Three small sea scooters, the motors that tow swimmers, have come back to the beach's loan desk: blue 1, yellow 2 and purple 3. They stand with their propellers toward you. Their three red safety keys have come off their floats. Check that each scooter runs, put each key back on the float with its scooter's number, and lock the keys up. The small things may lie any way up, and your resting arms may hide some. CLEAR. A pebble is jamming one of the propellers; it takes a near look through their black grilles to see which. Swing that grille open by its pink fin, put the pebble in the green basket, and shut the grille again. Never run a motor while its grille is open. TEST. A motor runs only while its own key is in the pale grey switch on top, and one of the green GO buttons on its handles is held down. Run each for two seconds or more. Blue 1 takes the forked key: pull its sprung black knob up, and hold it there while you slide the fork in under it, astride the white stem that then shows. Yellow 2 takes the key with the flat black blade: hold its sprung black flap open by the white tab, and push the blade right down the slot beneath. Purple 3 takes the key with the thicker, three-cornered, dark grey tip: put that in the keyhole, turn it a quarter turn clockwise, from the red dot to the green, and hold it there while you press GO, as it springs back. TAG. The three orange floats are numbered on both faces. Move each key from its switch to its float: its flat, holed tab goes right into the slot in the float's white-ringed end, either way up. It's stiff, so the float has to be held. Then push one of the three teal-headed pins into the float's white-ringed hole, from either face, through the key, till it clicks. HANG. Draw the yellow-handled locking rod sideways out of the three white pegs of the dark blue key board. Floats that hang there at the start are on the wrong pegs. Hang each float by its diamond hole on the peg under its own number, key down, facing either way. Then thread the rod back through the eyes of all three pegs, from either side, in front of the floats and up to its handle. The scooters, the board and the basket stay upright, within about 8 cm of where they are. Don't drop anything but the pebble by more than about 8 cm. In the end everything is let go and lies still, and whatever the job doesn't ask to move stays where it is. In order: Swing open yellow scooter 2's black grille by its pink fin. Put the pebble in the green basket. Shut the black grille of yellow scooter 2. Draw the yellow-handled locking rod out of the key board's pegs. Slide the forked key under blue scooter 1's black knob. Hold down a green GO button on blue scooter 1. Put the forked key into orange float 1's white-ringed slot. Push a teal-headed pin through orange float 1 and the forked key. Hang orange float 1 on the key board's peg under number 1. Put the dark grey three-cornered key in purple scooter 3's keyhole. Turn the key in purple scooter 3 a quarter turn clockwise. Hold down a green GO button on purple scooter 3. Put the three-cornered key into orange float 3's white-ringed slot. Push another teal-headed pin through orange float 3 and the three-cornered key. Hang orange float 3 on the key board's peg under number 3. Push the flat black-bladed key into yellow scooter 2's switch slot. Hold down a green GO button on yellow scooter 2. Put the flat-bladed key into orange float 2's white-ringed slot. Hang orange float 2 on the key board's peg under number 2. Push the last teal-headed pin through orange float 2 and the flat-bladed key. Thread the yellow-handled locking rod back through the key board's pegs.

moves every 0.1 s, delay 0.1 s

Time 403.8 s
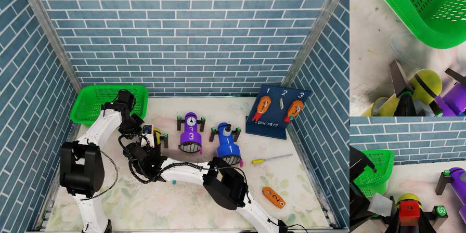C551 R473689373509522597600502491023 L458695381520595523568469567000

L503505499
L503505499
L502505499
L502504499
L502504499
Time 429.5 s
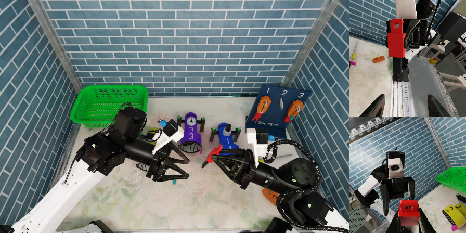C551 R524624311408482535522549584023 L505630307593530477493456411056

R492526490501490497490 L506513503498503500500
R493522492501492497490 L505512503498502500500
R494519493501493498490 L504511502
R495518494501494498490 L504510501
R495518495500494498490 L504509501498502500500
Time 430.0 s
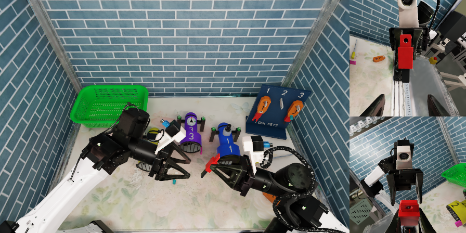C551 R523629308406483528516548586024 L506632309592530477492455411056

R495518496500494497490 L504510502498502501500
R495519497500494497490 L504510501497502501500
R495516497500495497490 L504509501498502501500
R495514497500496498490 L503507499498502500500
R496511498500497498490 L502506499
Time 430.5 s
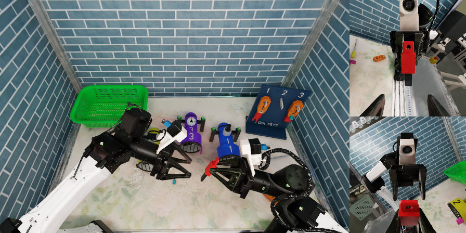C551 R523632307404483524514548587024 L507634310592531476492455411056

R496511499500497498490 L502506499
R495512500499497498490 L502507499498502500500
R495512499499497498490 L502506499
R495511500499498498490 L502503500
R497507501 L501501500
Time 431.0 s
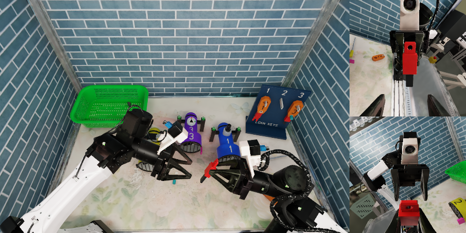C551 R523634307404484523512548587024 L508635309592530475491453412056

R498503501
hold
hold
hold
L503501499500500501490
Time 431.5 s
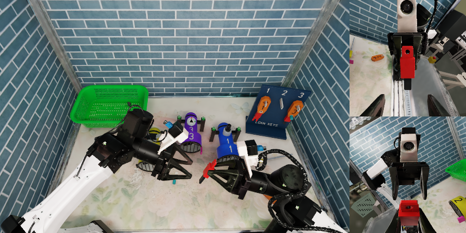C551 R522635307404484522512548587024 L508635309592530474490453412056

L507501498500500501490
L510501498500499501494
L511502501
L511502503499496502500
L512502505499496502500
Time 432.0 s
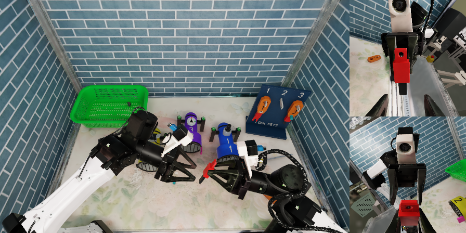C551 R522635307404484522512548587024 L510635307591529471487454412047

L513502505499496502500
L514503505500496502500
L510503505500495502500
L509503506500495502500
L509503506500495502500
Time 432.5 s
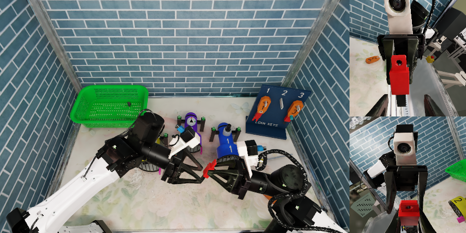C551 R522635307404484522512548587024 L515636306591530471487453413047

L509503505500496501500
L509503505500496501500
L509504505500496501500
L509503505500496501500
L507502506500496501500
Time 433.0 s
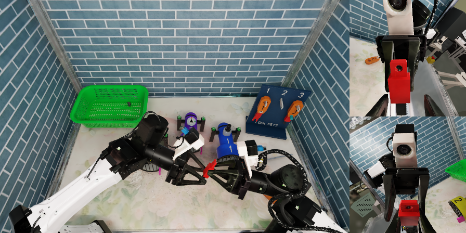C551 R522635307404484522512548587024 L518636305591530471487453413047

L504502507500495502500
L502501507500495502500
L502501506500496502500
L502501506500496501500
L501501506500496501500
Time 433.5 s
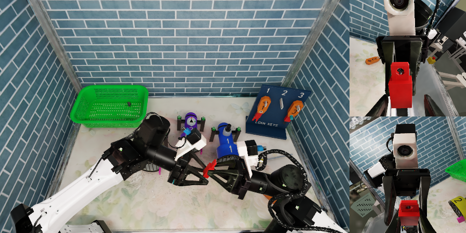C551 R522635307404484522512548587024 L519637305591531472489453412047

L501500505500497501500
L501500503
L500500502
hold
hold
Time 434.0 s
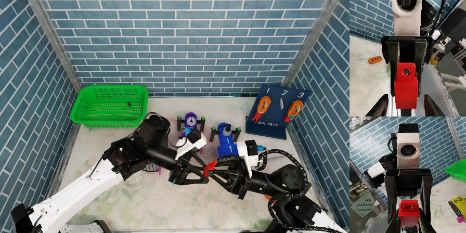C551 R522635307404484522512548587024 L519637306591532474492453412047

hold
L500499500500500500460
L500499500500500500460
L500499500500500500474
L500499500500500500478
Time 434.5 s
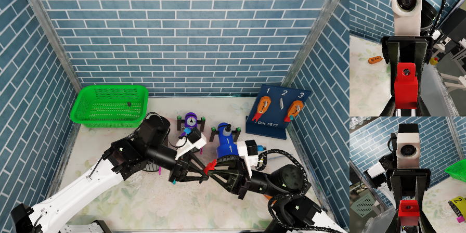C551 R522635307404484522512548587024 L519637306591532474492453412023

L500499500500500500478
L500499500500500500478
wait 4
R500500500500500500540
R500500500500500500540
R500500500500500499540
R500500500500500499512
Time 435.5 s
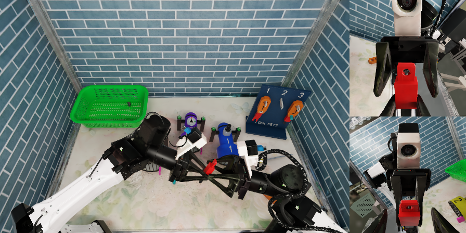C551 R522635307404484522512548587063 L519637306591532474492453412023

R500500499500500500507
hold
hold
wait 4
R511500498
R521502496
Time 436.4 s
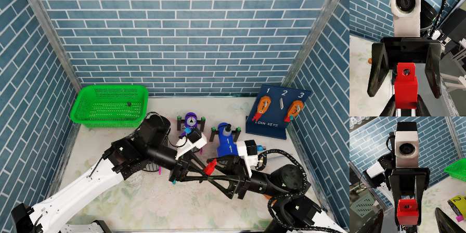C551 R522635307404485523513548587072 L519637306591532474492453412023

R527510496499500497500 L500499499
R527517493498499494500 L501499498499499499490
R519531496495499487500 L502498494496497498490
R513545503492501482500 L504498491495496497490
R511554506490502478500 L505498489494495496490
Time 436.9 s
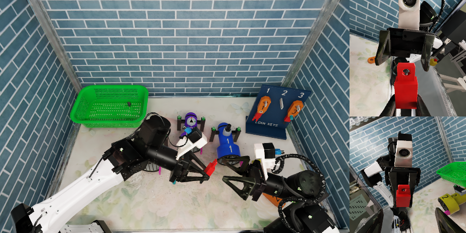C551 R533637308405488529521545587072 L519637305592531475493450413023

R512553507491504477500 L507497490493494495490
R510538502494502482500 L507497495494494495490
R512535501495502483500 L507497495494494495490
R514538503494503482500 L508496495493493494490
R513532503495503484500 L506497495495494495490
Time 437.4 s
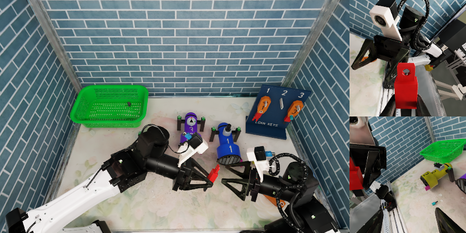C551 R539655312409516539542546579072 L522638300594526477497442419023

R515534502494503483500 L507496494494494494490
R519535502494504481500 L507495495493493493490
R517528502495503484500 L506496495494494493490
R519530500495503483500 L506496495493493493490
R522533500494503481500 L507493495493493491490
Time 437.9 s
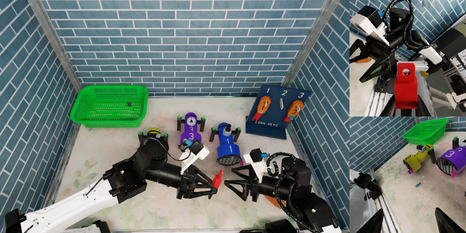C551 R545666314417536542555542572072 L524638297596521480499435424023

R519526499495502484500 L505494495494494492490
R522527499494501483500 L505494496494493492490
R526528499494501481500 L505493496493492491490
R522522498496501484500 L504494496494494492490
R524523497495500483500 L504495497493494492490
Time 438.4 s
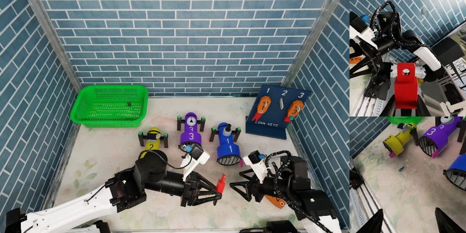C551 R554677316430556544568534565072 L526638293598515484499428431023

R527524496494500482500 L504494497492493491490
R524520498495500485500 L503495497494494492490
R527521497494499484500 L503494496493494491490
R530522497493499483500 L503492497493493490490
R527518497494499485500 L502494497494494491490
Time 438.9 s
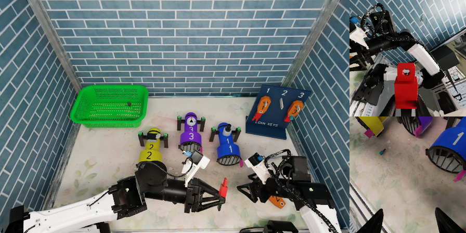C551 R564686317445573541576522561072 L528639290599508488499421438023

R528519497493498484500 L501494497493493491490
R531519496493498483500 L501493498493493490490
R530517497493498485500 L500493497493494491490
R533518497492498485500 L500494497493494490490
R535518497491498484500 L500493498492493490490
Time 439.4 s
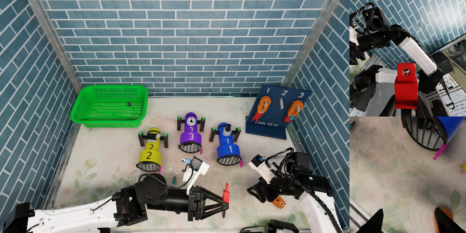C551 R578695317464587534580510559072 L530639286600501493497416446023

R532516496492498485500 L500495498493493491490
R534517496491497485500 L500495498492493491490
R535516496491498486500 L500496499492493491490
R534516496491498486500 L500498499493494492490
R523510497494498490500 L500499502495495493490
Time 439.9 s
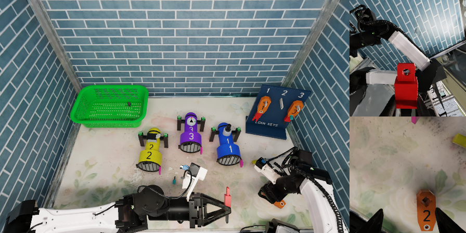C551 R591703316482596521582503558072 L530638283600493498493411454023

R519509496494497492500 L500500503495495494490
R517508495494498494500 L500501502495496495490
R516510493493499495500 L500503500496497496490
R513508494494499497500 L500503500496497496490
R510507494494499498500 L499504501497497497490
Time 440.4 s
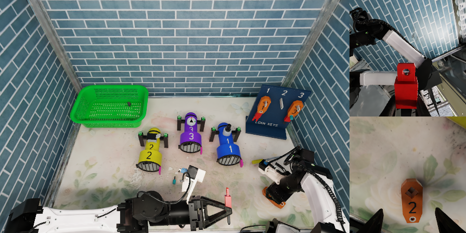C551 R598706316492598516580497559072 L531637283599489502490410458023

R507507493494499499500 L499505500497497497490
R505506493495499499500 L499505501498497497490
R505505493495499499500 L500504500498498497490
R505506493495500499500 L500504501498498498490
R503506492494500500500 L500505500
